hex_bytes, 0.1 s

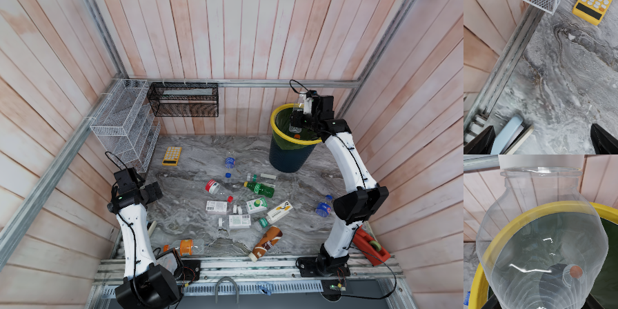R 301 550 649, -12 53 84, 99 14 6, 54. L -349 714 344, -24 85 48, 88 -2 47, 90. Camera 895, 1 78 62, 100 -1 0

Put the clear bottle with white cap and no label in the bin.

76980E8C880C8637BBD9E800800800800800800000
